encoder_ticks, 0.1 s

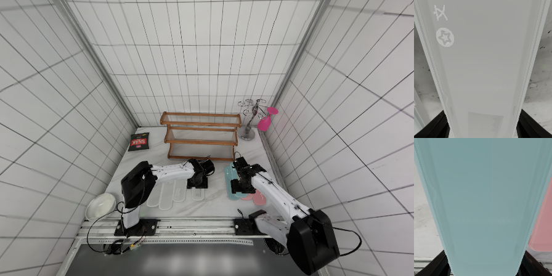R joints 19 69 42 -63 0 18, 163 -249 74, 1 0 -100, 0 -100 0, 72. L joints -57 117 80 -54 1 -57, 204 -5 22, -1 0 -100, 0 -100 0, 72. Camera -55 -59 791, 65 0 -76, 0 -100 0
2267,2830,2531,1329,2043,2258,72,1404,3381,2961,1437,2055,1400,72

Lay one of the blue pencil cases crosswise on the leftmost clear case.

2267,2830,2531,1329,2043,2258,31,1408,3381,2945,1452,2053,1408,32
